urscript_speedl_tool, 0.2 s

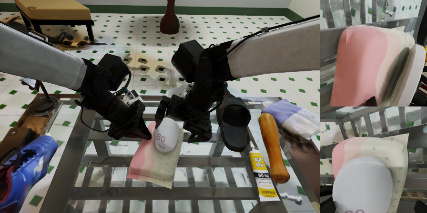R 49 402 329, -34 94 8, 91 35 -22, 94. L -21 422 331, 67 74 -6, 74 -67 3, 0. Camera 480, 2 69 73, 100 -3 0

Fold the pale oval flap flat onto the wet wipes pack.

speedl(in_tool([-0.002, 0.000, 0.002, 0.00, 0.00, 0.00]), a=5) # right
rq_move(0) # right
speedl(in_tool([0.000, 0.000, 0.000, 0.00, 0.02, 0.01]), a=5) # left
rq_move(254) # left
